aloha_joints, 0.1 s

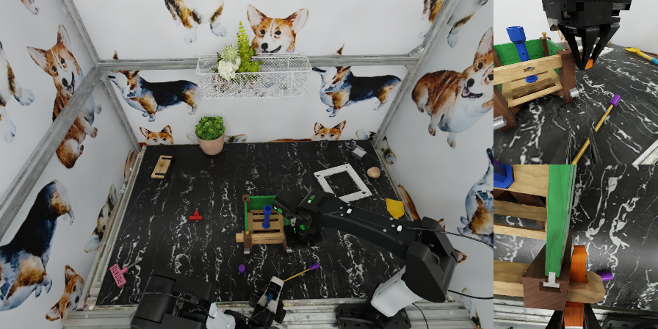R joints 47 90 69 -67 1 40, 190 -102 108, 2 1 -100, 14 -99 0, 16. L joints -102 103 26 47 -70 -29, 87 -27 88, 85 -49 -18, -50 -87 -1, 18. Camera -130 61 891, 64 -1 -76, -3 -100 -1
[-1.779, 1.806, 0.453, 0.825, -1.229, -0.498, 0.19, 0.822, 1.573, 1.197, -1.161, 0.012, 0.693, 0.17]

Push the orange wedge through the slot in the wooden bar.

[-1.779, 1.806, 0.453, 0.825, -1.229, -0.498, 0.19, 0.812, 1.581, 1.201, -1.159, 0.016, 0.679, 0.00]
